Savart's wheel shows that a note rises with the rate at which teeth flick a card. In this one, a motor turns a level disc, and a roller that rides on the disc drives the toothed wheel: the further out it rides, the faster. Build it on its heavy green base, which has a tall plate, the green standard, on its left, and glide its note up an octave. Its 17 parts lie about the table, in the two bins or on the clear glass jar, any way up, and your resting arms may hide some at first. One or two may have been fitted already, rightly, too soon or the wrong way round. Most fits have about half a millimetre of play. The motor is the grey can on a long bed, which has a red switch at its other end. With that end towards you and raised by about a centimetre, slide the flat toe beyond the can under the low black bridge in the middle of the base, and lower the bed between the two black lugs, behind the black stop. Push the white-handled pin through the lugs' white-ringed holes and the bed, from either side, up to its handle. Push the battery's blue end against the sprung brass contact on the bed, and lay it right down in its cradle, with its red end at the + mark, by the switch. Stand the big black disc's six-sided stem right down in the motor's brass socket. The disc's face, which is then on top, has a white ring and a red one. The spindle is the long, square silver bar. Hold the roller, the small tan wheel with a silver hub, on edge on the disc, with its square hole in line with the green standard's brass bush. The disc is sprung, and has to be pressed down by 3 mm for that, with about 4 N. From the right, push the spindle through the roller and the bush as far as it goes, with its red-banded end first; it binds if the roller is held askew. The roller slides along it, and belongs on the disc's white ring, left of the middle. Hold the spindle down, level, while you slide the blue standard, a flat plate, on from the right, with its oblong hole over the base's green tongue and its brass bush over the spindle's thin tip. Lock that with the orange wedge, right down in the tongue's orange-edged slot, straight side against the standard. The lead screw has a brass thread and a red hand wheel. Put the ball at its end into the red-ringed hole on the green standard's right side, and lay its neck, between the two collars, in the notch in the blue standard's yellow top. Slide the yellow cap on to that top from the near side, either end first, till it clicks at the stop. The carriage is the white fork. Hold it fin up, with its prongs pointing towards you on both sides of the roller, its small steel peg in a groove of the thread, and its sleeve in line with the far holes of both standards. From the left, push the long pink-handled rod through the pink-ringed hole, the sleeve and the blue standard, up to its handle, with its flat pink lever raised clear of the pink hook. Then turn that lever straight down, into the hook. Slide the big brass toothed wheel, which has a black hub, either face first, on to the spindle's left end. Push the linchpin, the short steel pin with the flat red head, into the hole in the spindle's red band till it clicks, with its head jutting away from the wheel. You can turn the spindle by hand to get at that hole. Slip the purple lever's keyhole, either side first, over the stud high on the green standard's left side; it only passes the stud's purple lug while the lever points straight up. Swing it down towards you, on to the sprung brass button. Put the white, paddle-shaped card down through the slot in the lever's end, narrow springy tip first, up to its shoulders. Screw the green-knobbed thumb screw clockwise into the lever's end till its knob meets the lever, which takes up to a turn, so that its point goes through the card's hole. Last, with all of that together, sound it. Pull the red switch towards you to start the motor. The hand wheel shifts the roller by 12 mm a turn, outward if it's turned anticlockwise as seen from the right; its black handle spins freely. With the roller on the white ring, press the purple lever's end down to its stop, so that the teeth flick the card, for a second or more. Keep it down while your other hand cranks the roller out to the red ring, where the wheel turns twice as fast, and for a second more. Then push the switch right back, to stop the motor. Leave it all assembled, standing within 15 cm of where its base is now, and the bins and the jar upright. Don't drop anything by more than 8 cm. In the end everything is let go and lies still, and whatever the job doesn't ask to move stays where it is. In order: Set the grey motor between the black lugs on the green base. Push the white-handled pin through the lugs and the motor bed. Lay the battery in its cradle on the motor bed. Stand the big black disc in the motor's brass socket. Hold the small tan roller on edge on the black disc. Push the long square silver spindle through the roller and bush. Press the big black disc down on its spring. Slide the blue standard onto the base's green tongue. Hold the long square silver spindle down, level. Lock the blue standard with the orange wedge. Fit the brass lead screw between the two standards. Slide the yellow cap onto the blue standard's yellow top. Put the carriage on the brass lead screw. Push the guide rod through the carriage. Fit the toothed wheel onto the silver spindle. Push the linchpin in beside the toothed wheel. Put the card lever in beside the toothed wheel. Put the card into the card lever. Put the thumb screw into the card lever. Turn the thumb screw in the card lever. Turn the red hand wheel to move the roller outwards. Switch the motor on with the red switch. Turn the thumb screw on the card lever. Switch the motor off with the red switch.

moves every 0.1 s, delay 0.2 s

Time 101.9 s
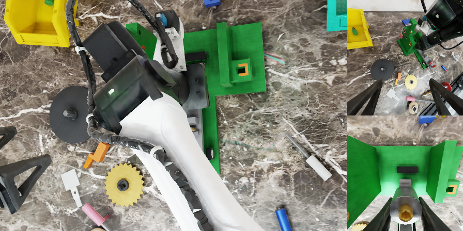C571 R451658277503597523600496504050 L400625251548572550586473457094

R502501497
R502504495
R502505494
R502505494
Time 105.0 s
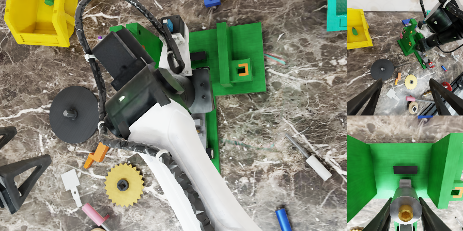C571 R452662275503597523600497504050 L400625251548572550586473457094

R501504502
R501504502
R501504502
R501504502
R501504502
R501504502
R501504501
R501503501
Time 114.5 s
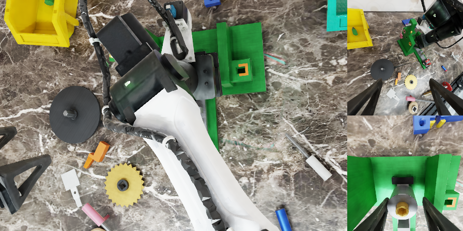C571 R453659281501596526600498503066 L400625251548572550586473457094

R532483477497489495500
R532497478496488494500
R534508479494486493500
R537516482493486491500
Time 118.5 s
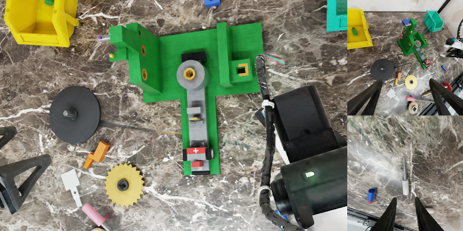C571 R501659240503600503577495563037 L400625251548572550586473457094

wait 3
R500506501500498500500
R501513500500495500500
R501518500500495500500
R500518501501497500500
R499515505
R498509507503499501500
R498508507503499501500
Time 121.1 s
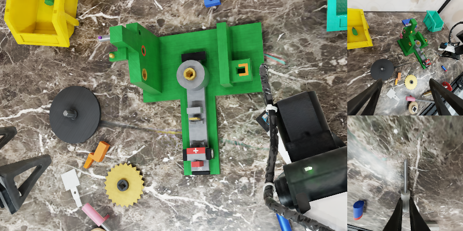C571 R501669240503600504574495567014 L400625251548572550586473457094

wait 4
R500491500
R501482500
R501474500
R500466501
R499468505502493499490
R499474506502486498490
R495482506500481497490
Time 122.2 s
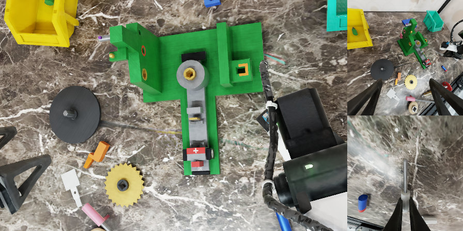C571 R502664240504600502574496567014 L400625251548572550586473457094

R491487505499477498490
R485490505498476499490
R480493503497474500490
R475494500496474502490
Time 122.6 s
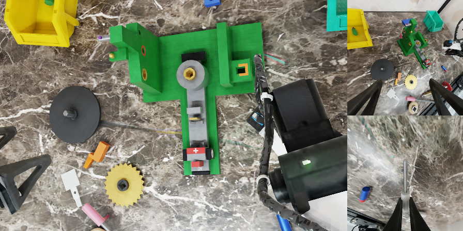C571 R501660242504600502563496577014 L400625251548572550586473457094

R473494499495474504490
R471494497494475506490
R470494496493475507490
R470493494492475507490
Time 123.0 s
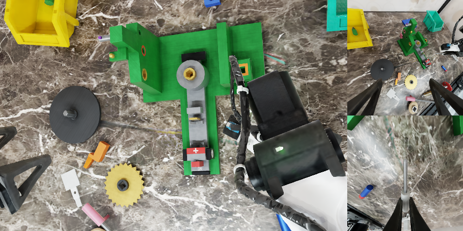C571 R495660243503600500543499590014 L400625251548572550586473457094

R471493493491476508490
R475492491490476507490
R479491490489476507490
R487493491488477502490
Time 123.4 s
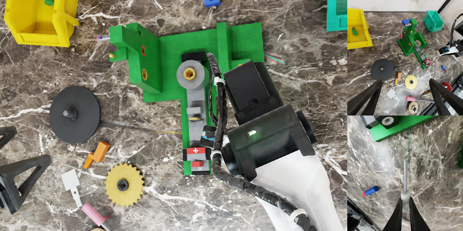C571 R488660243498600494522507597014 L400625251548572550586473457094

R493495491488479497490
R492500495490485496490
R491503496493490497490
R490503499495494498490
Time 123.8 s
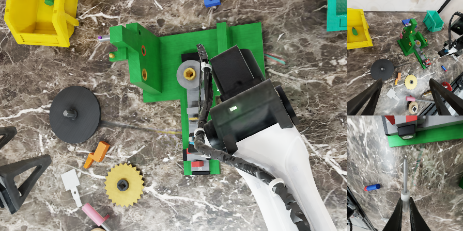C571 R485659244498599485502516599014 L400625251548572550586473457094

R493500499497496499490
R492499500498497499490
R492499499
R491500501
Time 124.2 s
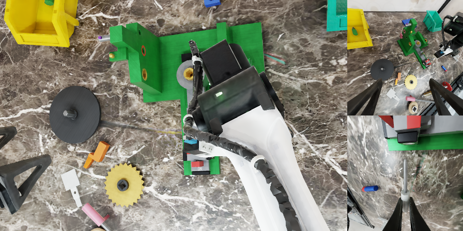C571 R483662245500598481497519598014 L400625251548572550586473457094

R491501501
R491501501
R491501501
R493499499
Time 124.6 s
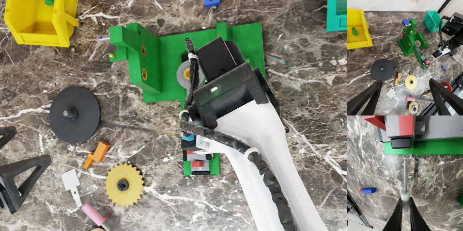C571 R481664247500598480497520598014 L400625251548572550586473457094

R494497498
R495496497
R495496497
R495496497
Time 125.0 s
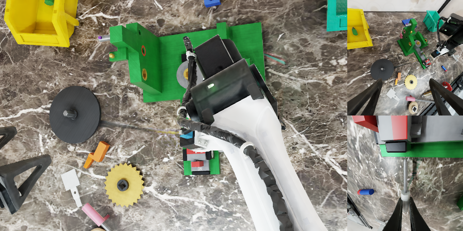C571 R481664247500598480496520598014 L400625251548572550586473457094

R495496497
R496497497
R499498496
R501500497
R501500498
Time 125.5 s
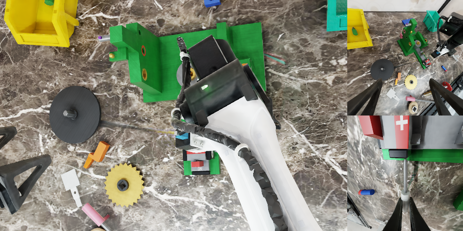C571 R479663247500598481495519598014 L400625251548572550586473457094

hold
hold
hold
hold
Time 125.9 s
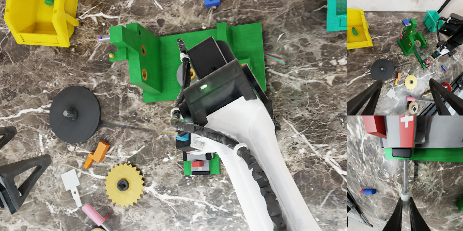C571 R479663246501598479495521598014 L400625251548572550586473457094

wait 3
R499499500500501502490
R498498499501501503490
R498498499
R499498499
R499498499
R500498498
R500498499
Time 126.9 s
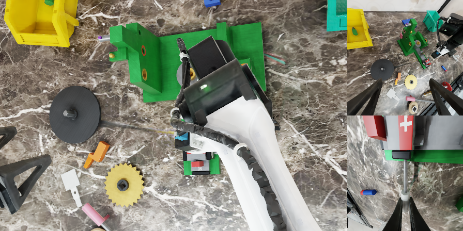C571 R479663246500598479495521598014 L400625251548572550586473457094

R500498499
R500497499
R500496500
R500495501
R499496502
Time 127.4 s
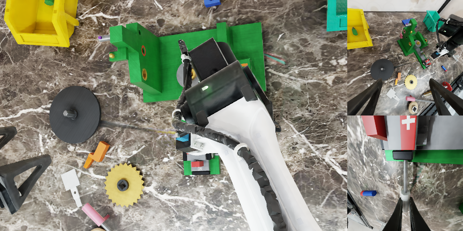C571 R479664246500598478496522598014 L400625251548572550586473457094

R499498501
hold
R498500500
R496500500
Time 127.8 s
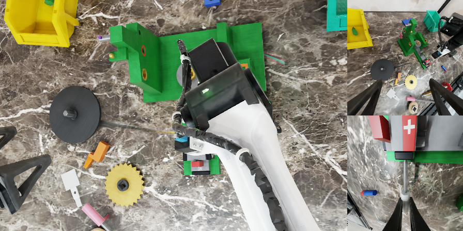C571 R479663246499598480495520598014 L400625251548572550586473457094

R497500500
R497500500
R497500500
R497500500
R497500500
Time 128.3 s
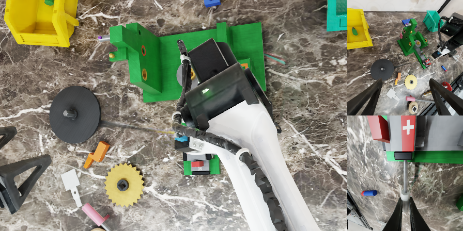C571 R479663246499598480496520598014 L400625251548572550586473457094

R498500500
R498500501
hold
hold
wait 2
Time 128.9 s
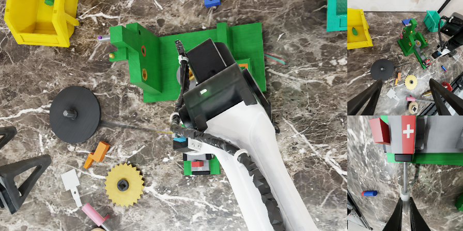C571 R478663246498598480496520598014 L400625251548572550586473457094

R501502499
R501502499
R501502499
R501502499
R501502499
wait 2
R499502499
R497501499
R495501499
R494501499
R495502499
R497502500
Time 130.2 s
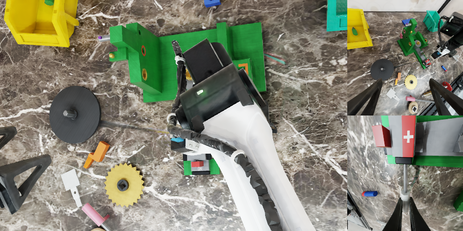C571 R477662246498598480495519598014 L400625251548572550586473457094

R498501500
R499501500
hold
hold
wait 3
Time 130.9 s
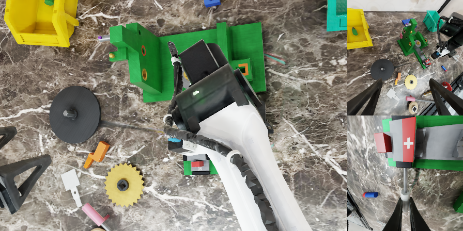C571 R476662246498598480496520598014 L400625251548572550586473457094

R495501500
R490501500
R486501499
R484501499
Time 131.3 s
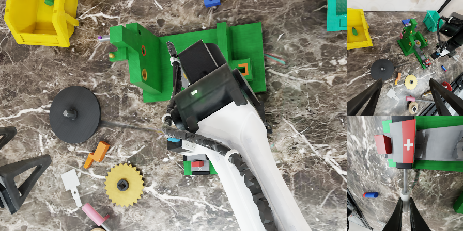C571 R475662246499598480495520598014 L400625251548572550586473457094

R481502499
R476502499
R473503499501499503490
R470504499501499505490
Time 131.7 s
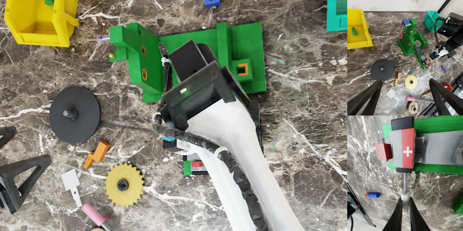C571 R474662246503598478498522598015 L400625251548572550586473457094

R468504499502498507490
R466503500502498508490
R465503500503498509490
R463503501503498509490
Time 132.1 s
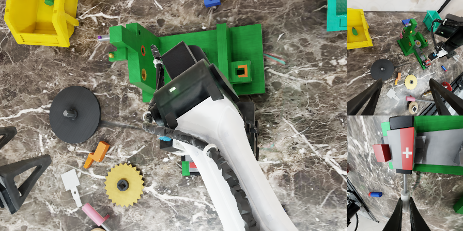C571 R473662245506597476499524597014 L400625251548572550586473457094

R464503501503498510490
R465503502503498510490
R467503503503498511490
R469503503504498511490
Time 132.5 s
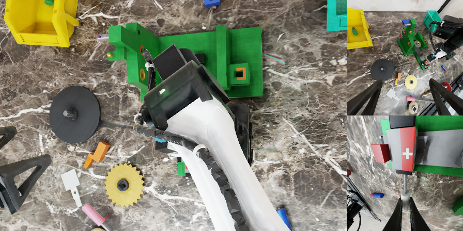C571 R471662244508597476500525597014 L400625251548572550586473457094

R469503504504497512490
R469503504504497512490
R469503504504497512490
R469503504504498512490
R469503504504498512490
R469503504504498512490
R469503504504497512490
R469503504504497512490
R469503504504497512490
R469503504504498512490
R500500500500500500490
hold
R498501501
R498500501
R498500501
R498500501
R498501501
R498501501
R498501501
R498502500502500504490
R499504500503501508490
R499506500504502511490
R499507500505502513490
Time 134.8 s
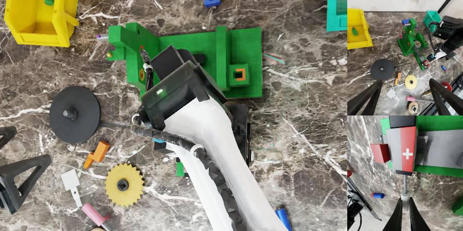C571 R471662244507597476500524597014 L400625251548572550586473457094

R499505501504500510490
R501502501503499506490
R501501501502499503490
R503500501
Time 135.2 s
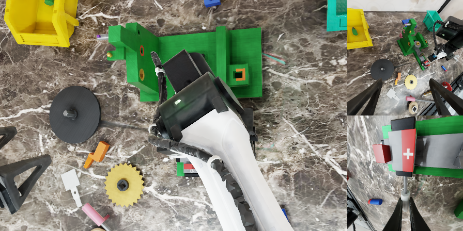C571 R471664244498598479500521598014 L400625251548572550586473457094

R505500501
R505500501
R505499501
R504499500
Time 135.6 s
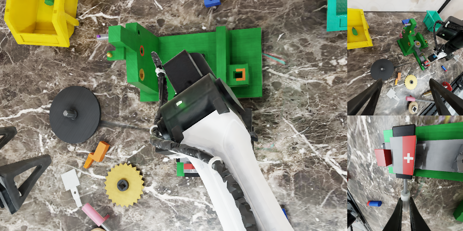C571 R470664244496598480499520598014 L400625251548572550586473457094

R504499500
R503499499
R503499499
R503499499
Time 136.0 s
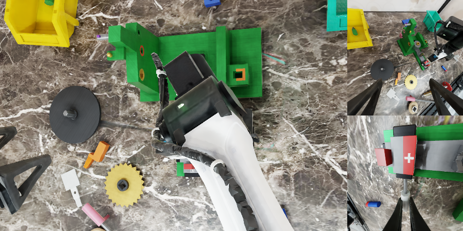C571 R470664244495598481499519598014 L400625251548572550586473457094

R503499499
R501499499
R499499499
R498499499
R496499499
R495499500
R494498500
R492498500
R490498500
R490499500
R490499500
R490500500
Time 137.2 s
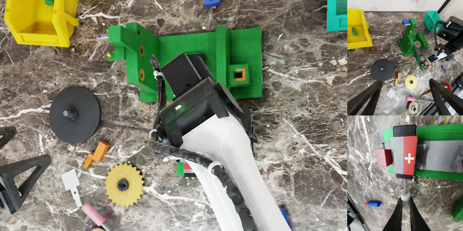C571 R470664244497598482499518598014 L400625251548572550586473457094

R491500500
R491500500
R490500500
R491500500
R493500500
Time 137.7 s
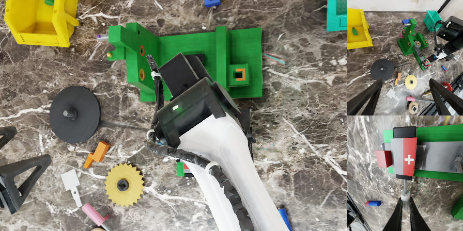C571 R470664244497598482499518598014 L400625251548572550586473457094

R496500500
R498500500
hold
R496500500
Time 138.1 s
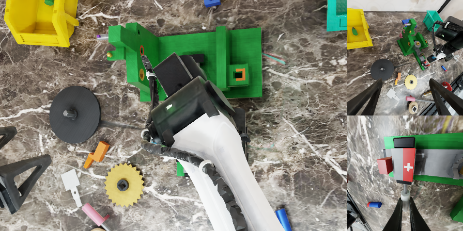C571 R468664244497598481499519598014 L400625251548572550586473457094

R493500500
R490500500
R489499500
R489499500
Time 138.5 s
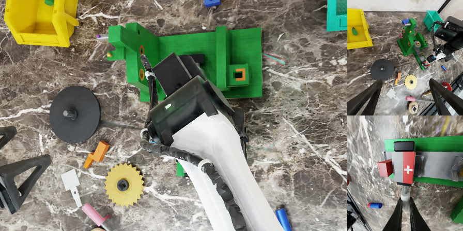C571 R467664244496598480499520598014 L400625251548572550586473457094

R488499500
R487500500
R487500500
R490500500
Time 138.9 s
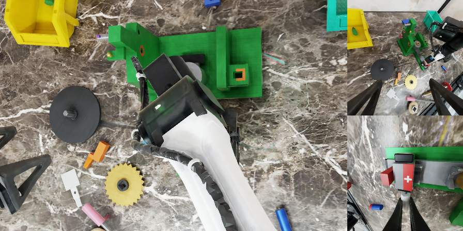C571 R464664244497598480500520598014 L400625251548572550586473457094

R488500501
R485500501
R486500501
R490500501
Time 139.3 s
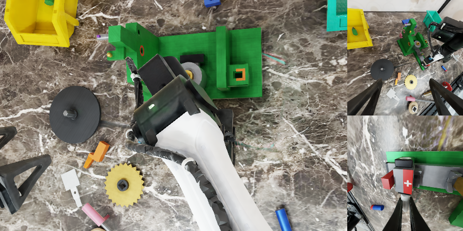C571 R463664244498598479501521598014 L400625251548572550586473456094

R492500501
R492500501
R492500501
R492500501501499503490
R493500501
R493500501
R493500501
R493500501
R493500501
R494500500
R494500500
R495500500
R495500500
R495500500
R495500500
R495500500
R495500500
R495500500
R495500500
R495500500
R495500500
R495500500
R495500500
R495500500
R496500500
R498500500501500501490
R498500500501500501522
R498500500501500501522
R498500500501500501519
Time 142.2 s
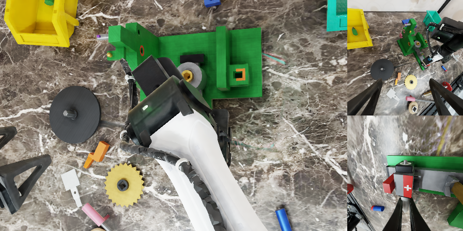C571 R462663244498598480500520598016 L400625251548572550586473456094

R513500501499501495500
R517500502499502495500
R516500501499502495500
R514500500499501495500
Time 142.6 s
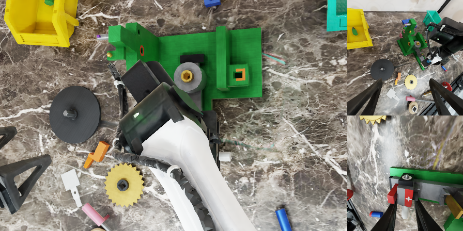C571 R457664244493598482497518598035 L400625251548572550586473456094

R514500500499501495500
R511500499499500495500
R508500499500500496500
R505501499
R502501500
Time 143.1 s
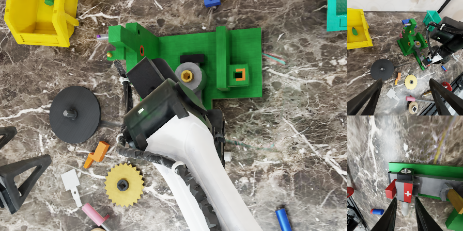C571 R459663244495598480499520598035 L400625251548572550586473456094

hold
hold
hold
hold
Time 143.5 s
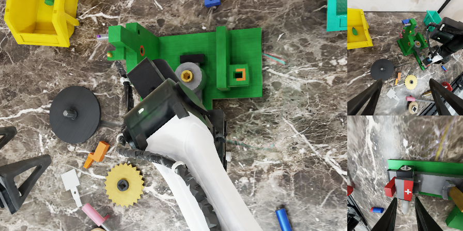C571 R460663244497598481499519598035 L400625251548572550586473456094

R500486503
R500471506
R503470507503505503500
R506476507507511506500
R512485497508516506500
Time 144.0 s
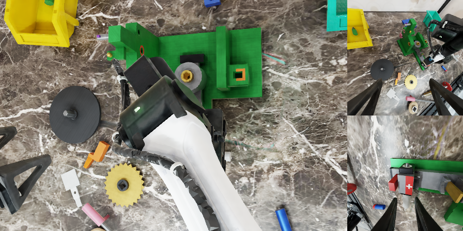C571 R460658245496598482500518598035 L400625251548572550586473456094

R509484495512520508500
R505482494515522509500
R505484493515523509500
R507488489513524507500
